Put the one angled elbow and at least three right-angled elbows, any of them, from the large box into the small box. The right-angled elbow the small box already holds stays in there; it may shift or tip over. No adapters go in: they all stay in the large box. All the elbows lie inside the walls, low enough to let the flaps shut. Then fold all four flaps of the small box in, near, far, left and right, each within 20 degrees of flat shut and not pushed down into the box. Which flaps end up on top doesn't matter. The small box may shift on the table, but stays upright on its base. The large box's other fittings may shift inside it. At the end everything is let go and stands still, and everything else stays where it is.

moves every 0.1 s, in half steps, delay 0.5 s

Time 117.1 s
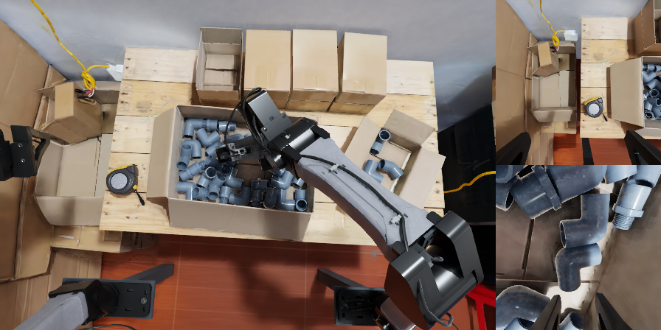C578 R511679303490594533476466591035 L414616288502587550600501496092

R502554498492500496500
R504550498492500496500
R504550498492500496500
R504550498492500496500
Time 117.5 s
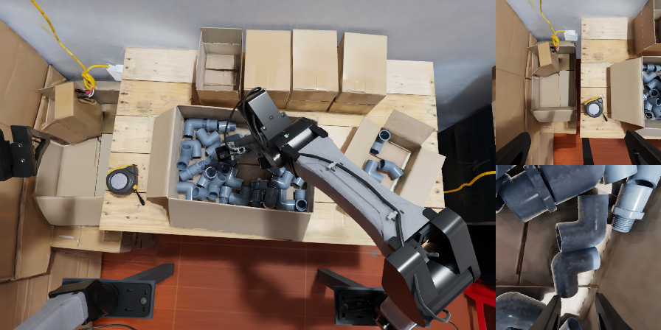C578 R511681304489594533477465591035 L414616288502587550600501496092

R504550498494500496500
R504550498494500496500
R504550496494500496500
R504550496492500494500
R504550496492500494500
R504550496492500494500
R504550496492500494500
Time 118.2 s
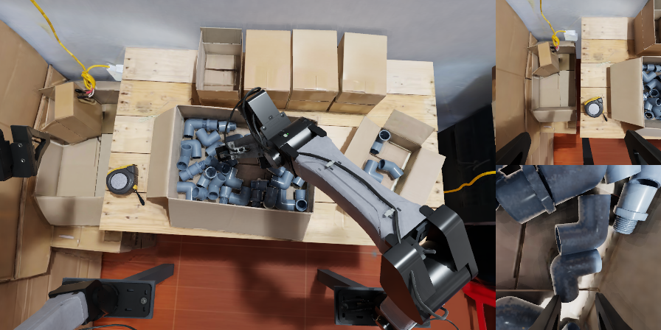C578 R511682305489594533476465591035 L414616288502587550600501496092

R504550496492500494500
R504550496492500494500
R504548496492500494500
R504548496492500494500
R500500500500500500500
hold
hold
hold
hold
hold
R500500500
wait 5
R502494496498500498500
R505486490496500496500
R507486484494500496505
R509488481494500496505
R509488477494500496500
R509488477494500496500
R509488479494500496500
R509488479494500496500
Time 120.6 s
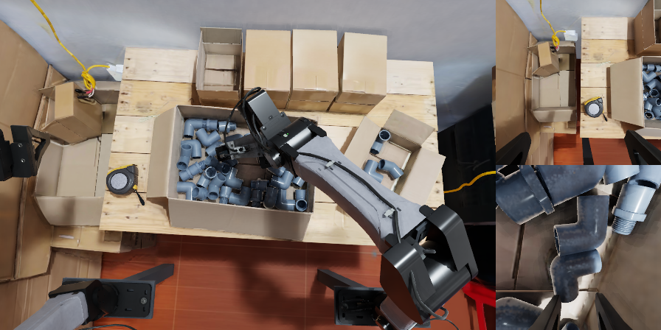C578 R510681305489594533476465591035 L414616288502587550600501496092

R509488481494500496500
R509488481
R507486482
R507486482
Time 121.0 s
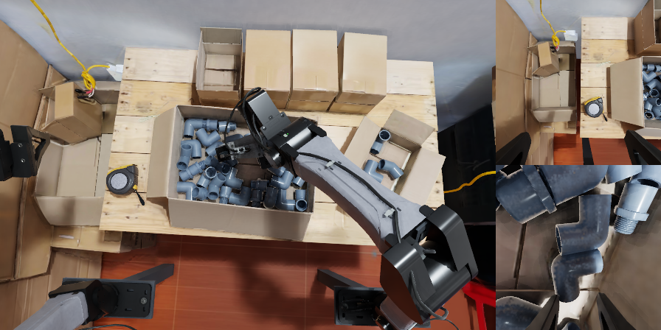C578 R511682305489594533476466591039 L414616288502587550600501496092

R507486482
R505486482
R505486482
R505486482
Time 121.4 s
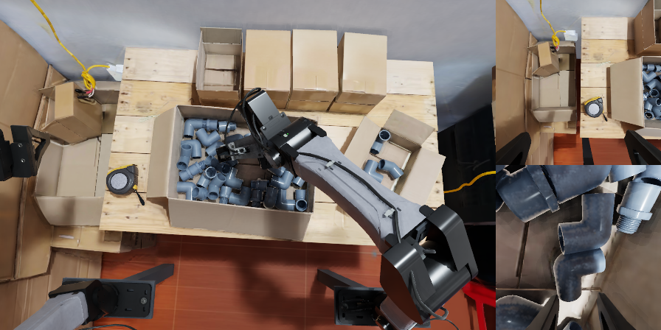C578 R511682304490594532476466591039 L414616288502587550600501496092

R507486484
R507486484
R507484488
R505484490
R503484490
R502484492
R502484492
R502484492
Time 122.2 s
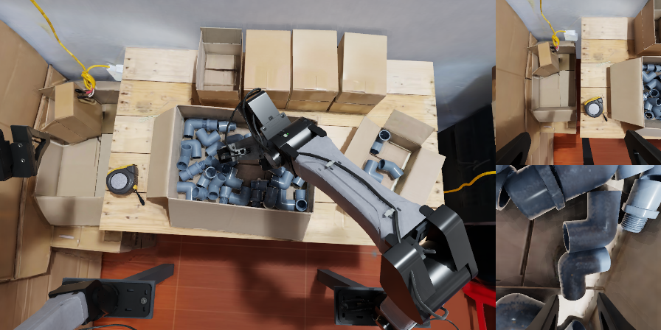C578 R512682303491595531476468591039 L414616288502587550600501496092

R502484492
R502484492
R502482494
R502482498
R500482500
R498484502
R498484502
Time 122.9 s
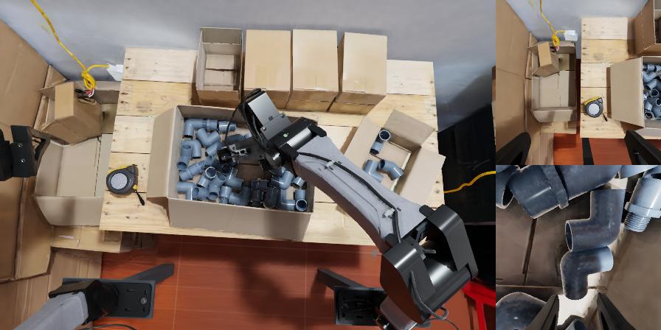C578 R512682303491595530475469592039 L414616288502587550600501496092

R498484504
R498484504
R498486504
R498484504
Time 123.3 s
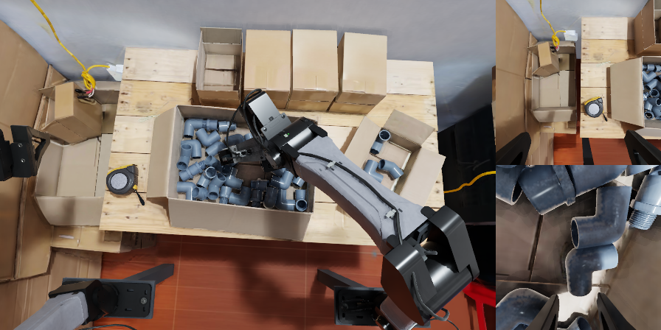C578 R513682302492595529475470592039 L414616288502587550600501496092

R498486504
R498486504
R498484504
R498484504
R496504506
R496522508502502500500
R495524510
R496532508
R493540512
R493546512
R493554514
R493556512
R495556512
R497550510
R500544506
R500542504
R500536502
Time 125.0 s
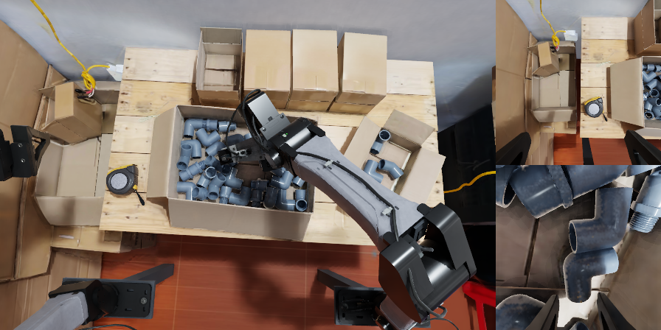C578 R512684303492595529475469592039 L414616288502587550600501496092

R500530502
R500526502
R500522502500500500500
R500520502
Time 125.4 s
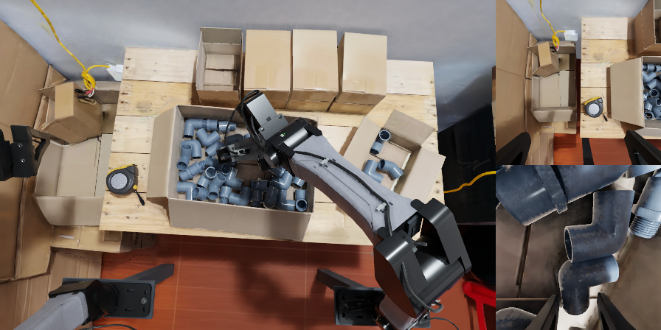C578 R511685304491595530475469592039 L414616288502587550600501496092

R500518502
R498518502
R498518502
R498518502
R498518502
R498518502
R500518502
R500518502
R500516500
R498516500
R498516500
R500516500
R500516502
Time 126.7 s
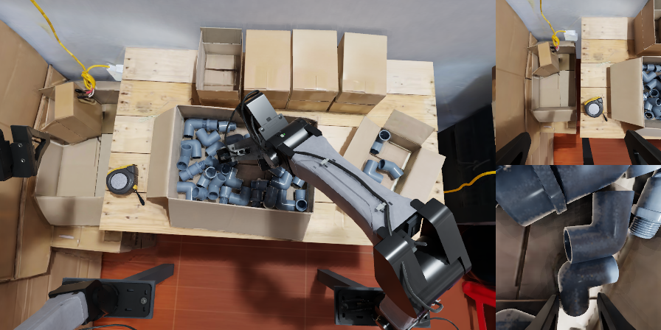C578 R511686304491595530476468592039 L414616288502587550600501496092

R500516502
R500516500500500500494
R500516500500500500494
R498516500500500500488
R498516500500500500488
R500514502498500498488
R500512502500500498488
R500512502500500498494
R500512502500500498494
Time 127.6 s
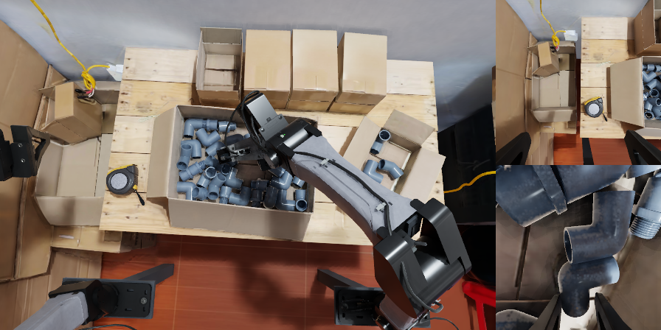C578 R511686304491595531476468592032 L414616288502587550600501496092

R500512502500502498494
R502512502500502498504
R502512504
R502512504
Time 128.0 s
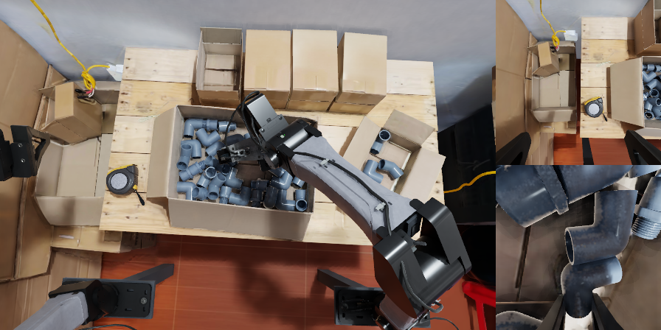C578 R511686304491595530476468592025 L414616288502587550600501496092

R502512504
R502512504
R502512504
R502512502
R500512502
R500512502
R502512502
R502512502
R502512502
R500472500502502502500
R496430498504500504500
R498402492
R501372488506502504500
R521342481506502504500
R523362479506502504500
R542354472
R574368468498506502500
R604368464492512502500
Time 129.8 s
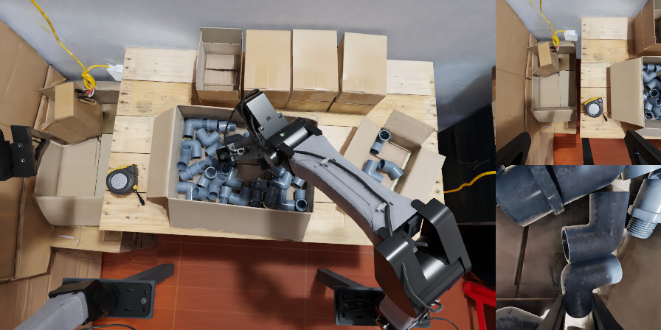C578 R511684304491595530476468592025 L414616288502587550600501496092

R588390471494510504500
R580406467494510506500
R572424462490508505500
R581430459488510505500
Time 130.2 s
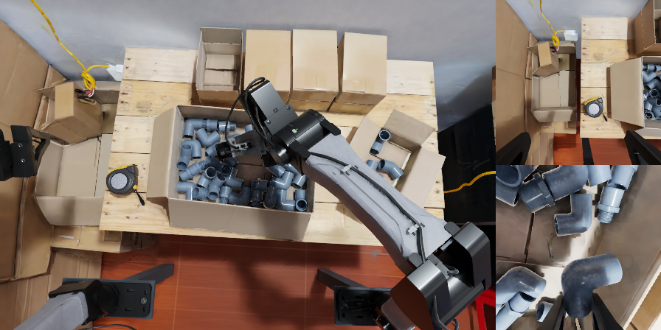C578 R513669303490594532476466591025 L414616288502587550600501496092

R564434466492508506500
R568432466494508508500
R568434464492510508500
R582434463490514507500
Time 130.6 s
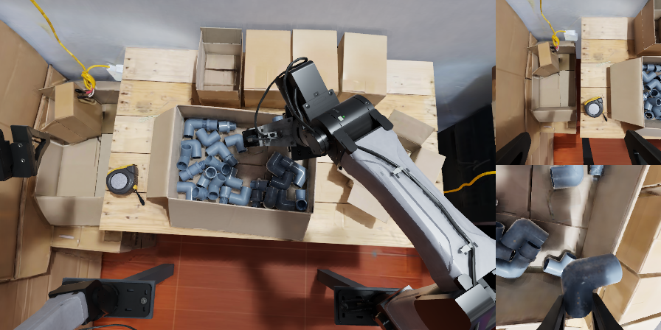C578 R527659302493595530485469594025 L414616288502587550600501496092

R564438466494510508500
R562440464494510506500
R564444462492510508500
R579446461490514507500
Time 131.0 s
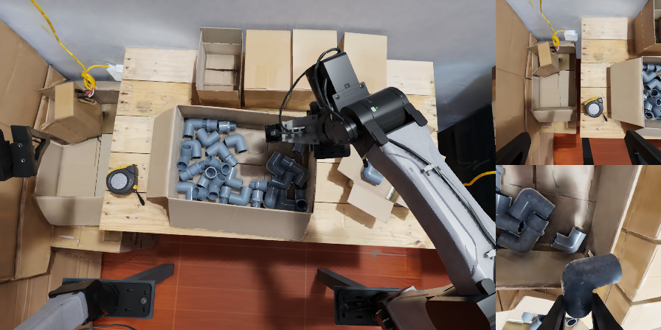C578 R538657301495597524493475597025 L414616288502587550600501496092

R562446466494510506500
R558454463492510506500
R558462463490510505500
R572472464486514505500
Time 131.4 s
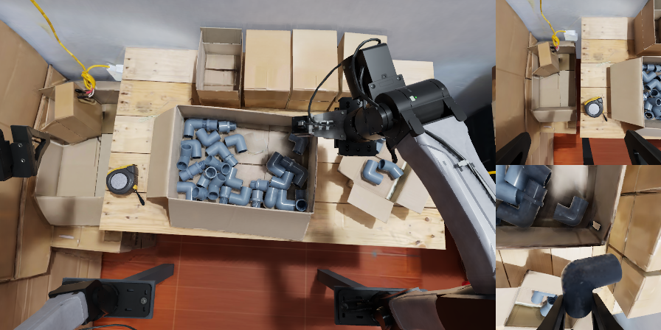C578 R549656300497598519503481598025 L414616288502587550600501496092

R560470468488512503500
R556478467488510503500
R558488467486508503500
R570498468484510503500
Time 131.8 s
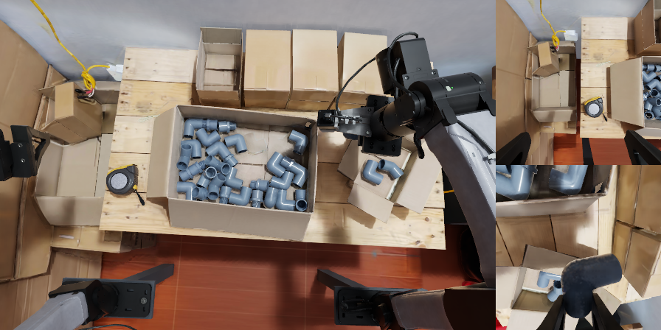C578 R561656299499599514513487598025 L414616288502587550600501496092

R556496469484508503500
R544500469486504503500
R532500468488502503500
R532500470490502503500
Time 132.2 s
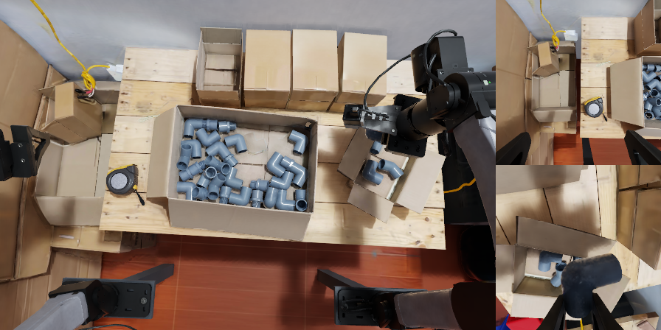C578 R572655298500600510523490597025 L414616288502587550600501496092

R534504470488502503500
R526508470488500503500
R514504473490498503500
R508502472492498502500
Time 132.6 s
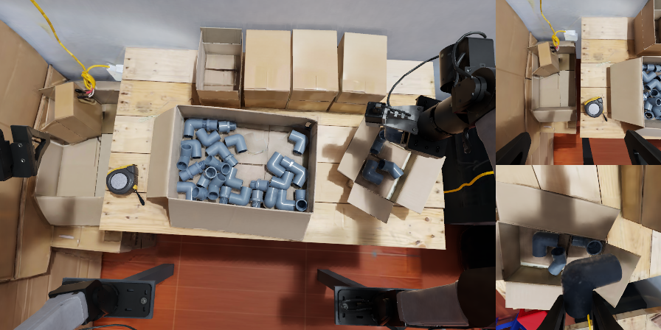C578 R583658297501600505530495595025 L414616288502587550600501496092

R505502476494498502500
R507506478494498502500
R509504483
R511504487496500502500
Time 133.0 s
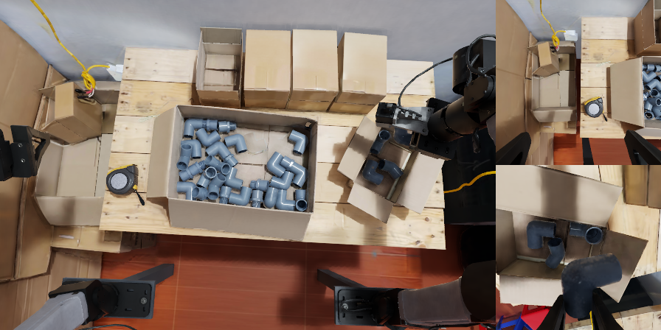C578 R588660296501600503533497594025 L414616288502587550600501496092

R509502487
R505498486
R503494484
R501492484
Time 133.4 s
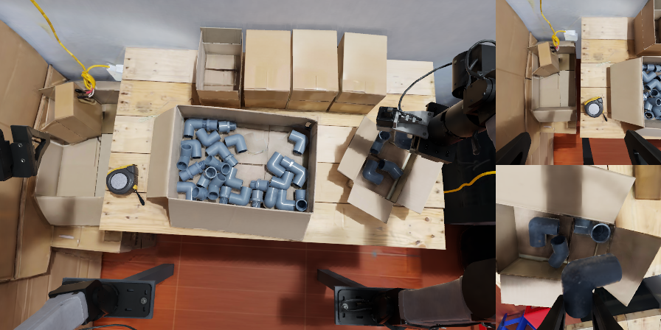C578 R589663295500600500534500594025 L414616288502587550600501496092

R501492484
R499490484
R499490484
R499490484
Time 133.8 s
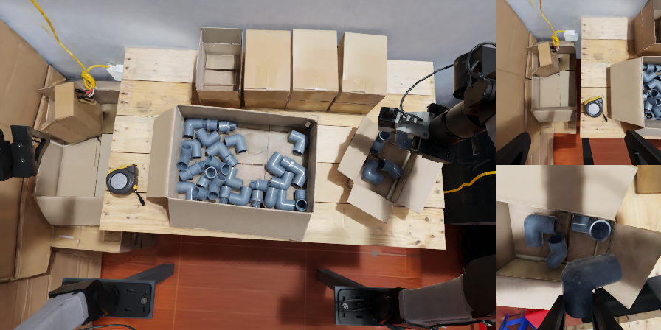C578 R590664295500600500535500594025 L414616288502587550600501496092

R499490484
R501490484
R499490484
R499490484
R499490484
R499490484
R499488484
R499488486
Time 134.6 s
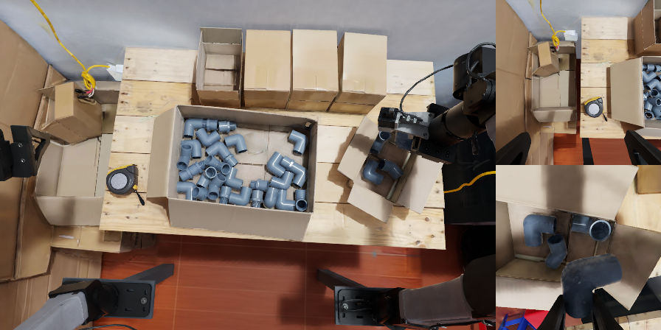C578 R591665295500600500534500594025 L414616288502587550600501496092

R497488486
R497488486
R497488486
R497488486
R497488486
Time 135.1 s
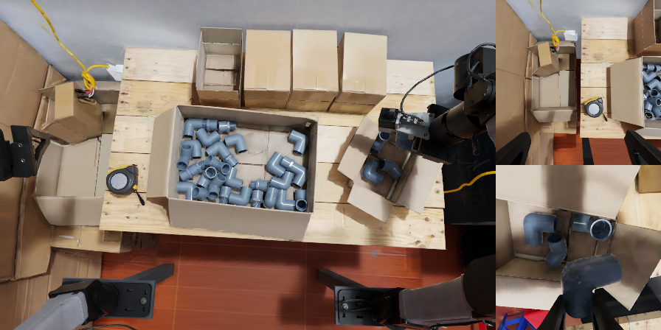C578 R591665295500600500534500594025 L414616288502587550600501496092

R497488486
R497488486
R497488488
R496488492
R498490496
R498492498
R498496502
R498496502
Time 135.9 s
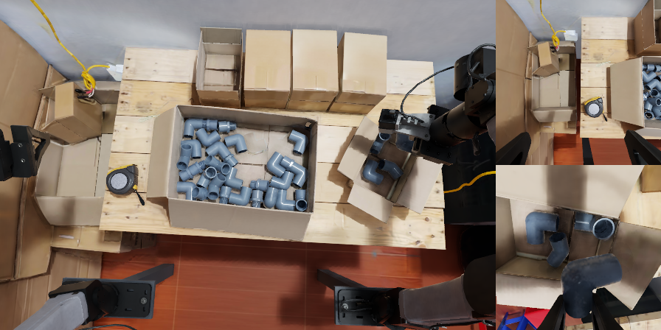C578 R591665294500600498533501594025 L414616288502587550600501496092

R498496502
R498496502
R498496502
R498496502
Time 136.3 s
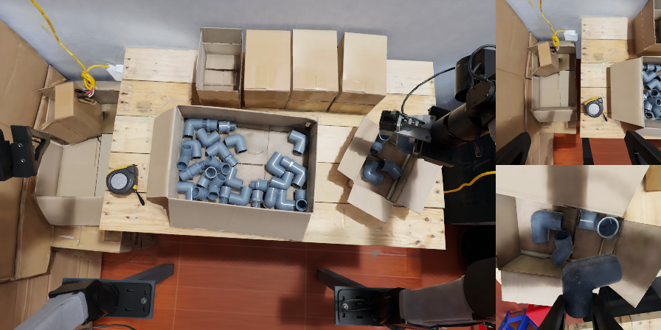C578 R591664293500600498533502594025 L414616288502587550600501496092

R498496502
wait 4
R500516502502502500500
R500532502502506500500
R502550504502510500500
R505558516506514498500
R507540524510514499500
R508540529510512497500
